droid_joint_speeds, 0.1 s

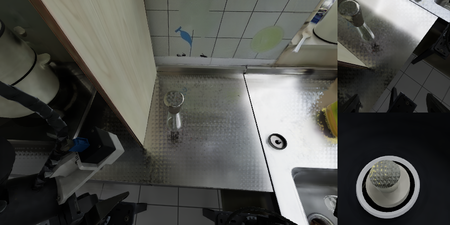R joints -96 138 57 21 -50 -51, 84 -644 91, 72 -40 -56, -50 -86 -3, 83. L joints -52 38 70 -82 0 0, 91 116 465, 40 -50 -77, -78 -62 1, 82. Camera 61 0 747, 51 7 -86, 8 -100 -3

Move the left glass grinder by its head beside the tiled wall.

[0.01, -0.02, -0.03, 0.03, 0.04, 0.02, 0.10, 0.00, 0.00, 0.00, 0.00, 0.00, 0.00, 0.10]
